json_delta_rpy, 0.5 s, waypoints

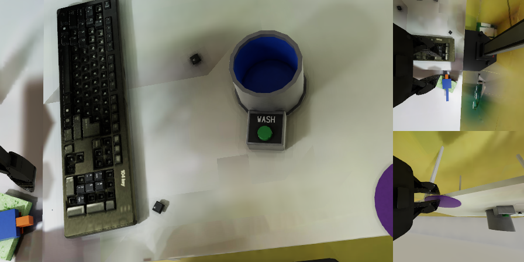R 165 -390 3, 84 -34 -42, 39 -16 91, 15. L 303 224 144, -25 0 -97, -3 100 0, 60. Camera 117 -222 849, 31 18 -93, -9 -97 -22

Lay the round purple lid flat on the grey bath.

{"right": {"position": {"x": 2.3, "y": -0.8, "z": 21.0}, "rotation": {"roll": 0.0, "pitch": 0.1, "yaw": -0.3}, "grip": 0.06}, "left": {"position": {"x": 0.1, "y": 0.0, "z": 0.0}}}
